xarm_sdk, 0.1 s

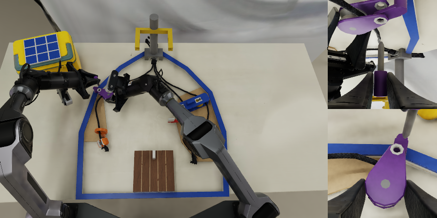R 447 183 47, 12 74 -66, 98 -19 -3, 42. L 473 231 126, 41 -72 -57, 86 50 -2, 13. Camera 9 14 857, 42 -5 -90, -2 -100 5
right.set_servo_cartesian([447.5, 183.5, 46.8, -177.1, -48.3, 76.7])
right.set_gripper_position(355)
left.set_servo_cartesian([472.8, 230.7, 126.1, -177.7, 55.5, 122.3])
left.set_gripper_position(115)

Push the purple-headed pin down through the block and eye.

right.set_servo_cartesian([450.7, 182.3, 47.9, -177.6, -48.4, 76.7])
right.set_gripper_position(0)
left.set_servo_cartesian([472.7, 230.5, 126.1, -177.7, 55.5, 122.2])
left.set_gripper_position(0)
